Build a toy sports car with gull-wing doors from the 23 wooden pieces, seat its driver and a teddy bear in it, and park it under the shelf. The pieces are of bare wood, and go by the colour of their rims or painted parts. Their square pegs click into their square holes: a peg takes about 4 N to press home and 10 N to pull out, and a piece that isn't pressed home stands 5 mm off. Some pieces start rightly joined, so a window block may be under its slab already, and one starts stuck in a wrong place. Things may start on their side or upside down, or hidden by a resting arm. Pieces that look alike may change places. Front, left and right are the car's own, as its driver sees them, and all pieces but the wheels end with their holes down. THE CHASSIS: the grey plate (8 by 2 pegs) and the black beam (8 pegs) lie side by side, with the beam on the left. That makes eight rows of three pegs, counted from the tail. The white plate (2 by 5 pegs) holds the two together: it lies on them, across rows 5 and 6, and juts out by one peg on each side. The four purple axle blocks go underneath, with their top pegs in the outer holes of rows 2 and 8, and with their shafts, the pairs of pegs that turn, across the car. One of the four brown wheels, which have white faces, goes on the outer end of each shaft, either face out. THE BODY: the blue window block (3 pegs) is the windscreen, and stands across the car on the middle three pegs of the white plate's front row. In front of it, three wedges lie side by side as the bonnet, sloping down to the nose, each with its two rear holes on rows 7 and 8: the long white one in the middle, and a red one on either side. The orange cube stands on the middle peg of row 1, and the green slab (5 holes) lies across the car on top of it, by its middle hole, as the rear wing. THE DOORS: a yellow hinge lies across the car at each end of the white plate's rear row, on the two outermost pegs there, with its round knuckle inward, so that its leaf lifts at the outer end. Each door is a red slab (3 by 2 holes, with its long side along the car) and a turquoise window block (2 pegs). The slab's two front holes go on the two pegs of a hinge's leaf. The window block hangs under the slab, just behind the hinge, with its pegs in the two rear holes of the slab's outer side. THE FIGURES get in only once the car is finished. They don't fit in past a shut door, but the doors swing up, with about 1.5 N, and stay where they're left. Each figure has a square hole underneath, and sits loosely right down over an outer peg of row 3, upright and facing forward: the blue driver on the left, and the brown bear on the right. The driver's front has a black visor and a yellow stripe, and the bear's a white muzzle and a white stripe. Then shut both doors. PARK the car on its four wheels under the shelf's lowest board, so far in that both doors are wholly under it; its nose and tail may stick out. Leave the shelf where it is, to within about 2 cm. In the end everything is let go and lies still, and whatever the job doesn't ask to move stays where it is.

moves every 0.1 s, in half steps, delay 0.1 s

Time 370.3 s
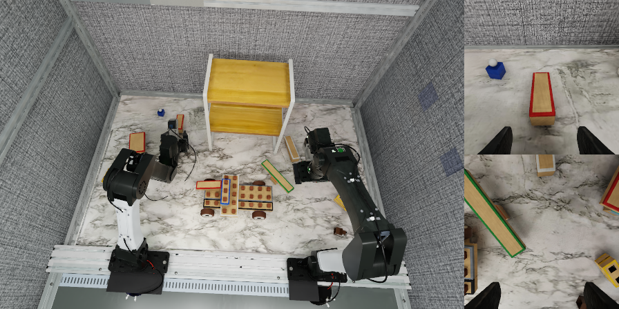C562 R572713340504597522599494508078 L449737404500532595600501500061

R476492499505490514500 L499478516512496497500
R476492499505492514500 L499482516512496497500
R478494499505492514500 L501482516512496497500
R478494499503494514500 L501482516512496497500
R478496499503494512500 L501482516510496499500
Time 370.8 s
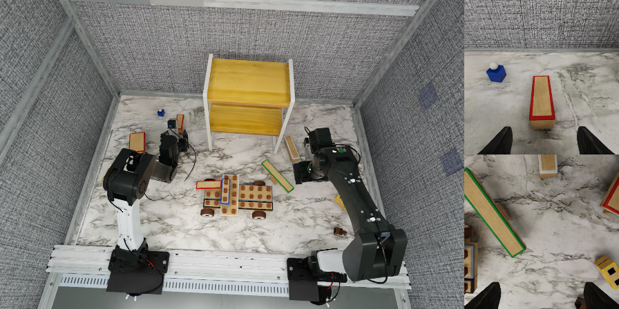C562 R572712340503597523599494510078 L449736404500531595600500500061

R478494499503494512500 L499484516510498499500
R478494499503494512500 L499484516510498499500
R478494499503494514500 L501484516510498499500
R478494499503494514500 L501484516510498497500
R478494499503494512500 L501484516510498497500
R478494499503494512500 L501484516510498497500
R478494499503494512500 L501484516510498499500
R478494499503494512500 L501484516510498499500
R478494499503494514500 L501484516510498499500
R482494499503494512500 L501484516510498497500
R486496501502496508500 L501484516510498497500
R488498501502496506500 L501486512510498499500
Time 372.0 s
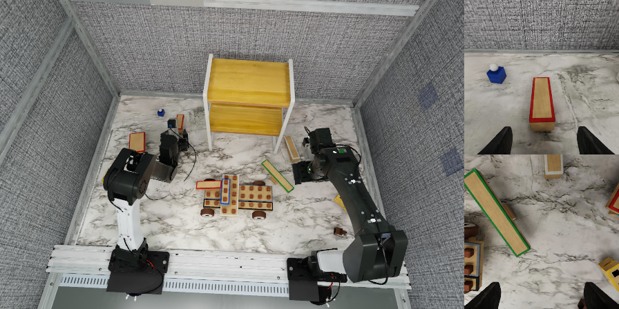C562 R571712340500597523599497511078 L449735404500530595600500500061

R490498501502498506500 L501488510508498500500
R492498500502498506500 L499490510508498500500
R492498500500498506500 L498490508506498500500
R490498501 L498490508506498500500
R492498500 L498492508506498500500
R492498500 L499500518506496500500
R492498500 L497508526504496500500
